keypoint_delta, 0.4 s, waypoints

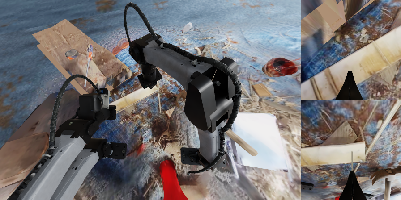R -10 477 266, 4 100 -4, 91 -2 40, 1. L -224 524 163, 1 85 53, 100 0 -1, 0. Camera 554, -3 93 37, 100 3 0

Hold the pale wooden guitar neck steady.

R496521489503499508494499506 L499506498502504493502504493
